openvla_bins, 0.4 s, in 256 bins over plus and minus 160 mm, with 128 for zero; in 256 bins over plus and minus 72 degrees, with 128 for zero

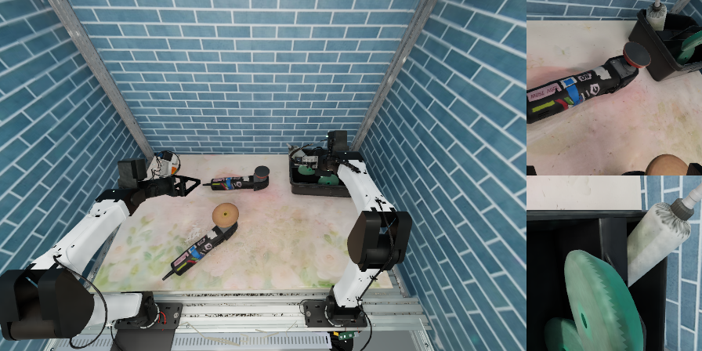R 216 -50 811, -16 -2 99, 8 -100 -1, 13. L -266 20 704, 66 -16 73, 75 8 -66, 88. Camera 798, 1 -64 -77

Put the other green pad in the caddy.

128 143 159 119 134 126 0 126 131 105 123 126 110 243
